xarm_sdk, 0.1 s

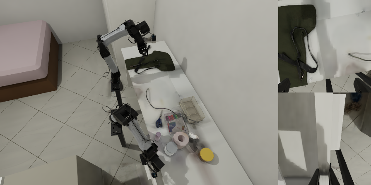R 210 -494 3, 2 -2 -100, -98 -20 -1, 16. L 279 244 302, 45 -2 -89, -2 -100 1, 95. Camera 133 -652 1061, 6 56 -83, 99 -10 0
right.set_servo_cartesian([209.6, -494.4, 2.9, -179.3, -1.1, -78.7])
right.set_gripper_position(146)
left.set_servo_cartesian([279.1, 244.0, 301.9, 179.2, -26.7, -0.6])
left.set_gripper_position(850)

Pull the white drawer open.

right.set_servo_cartesian([158.6, -497.5, -2.3, -180.1, 0.5, -78.3])
right.set_gripper_position(20)
